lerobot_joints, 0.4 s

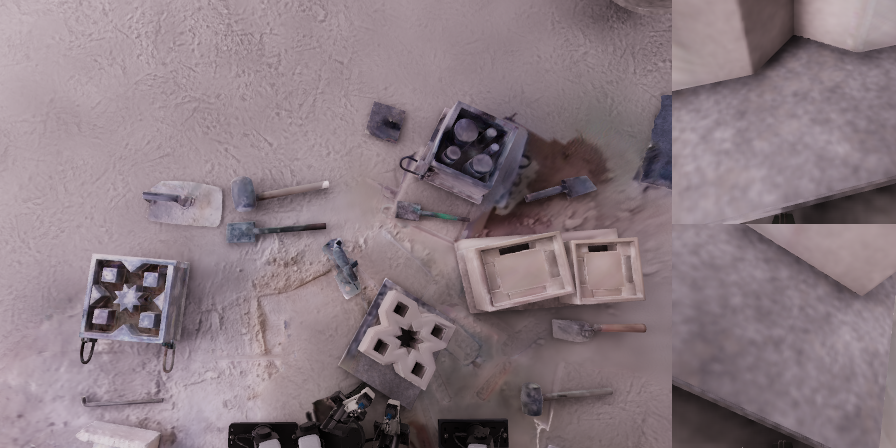R joints 98 122 60 -63 36 108, 68 -87 21, 65 -37 -67, -13 -91 38, 0. L joints -80 105 11 57 -30 -21, 134 23 26, 61 -59 -53, -70 -71 0, 0. Camera 463 191 1377, 12 -6 -99, 1 -100 6
{"right_j1.pos": 98.1, "right_j2.pos": 122.1, "right_j3.pos": 60.5, "right_j4.pos": -62.7, "right_j5.pos": 35.8, "right_j6.pos": 108.4, "right_grip.pos": 0, "left_j1.pos": -80.2, "left_j2.pos": 105.2, "left_j3.pos": 10.9, "left_j4.pos": 56.6, "left_j5.pos": -29.9, "left_j6.pos": -20.8, "left_grip.pos": 0}

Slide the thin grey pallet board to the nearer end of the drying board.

{"right_j1.pos": 97.4, "right_j2.pos": 123.2, "right_j3.pos": 59.5, "right_j4.pos": -64.9, "right_j5.pos": 38.1, "right_j6.pos": 109.0, "right_grip.pos": 0, "left_j1.pos": -79.4, "left_j2.pos": 104.9, "left_j3.pos": 12.9, "left_j4.pos": 55.5, "left_j5.pos": -31.5, "left_j6.pos": -20.9, "left_grip.pos": 0}
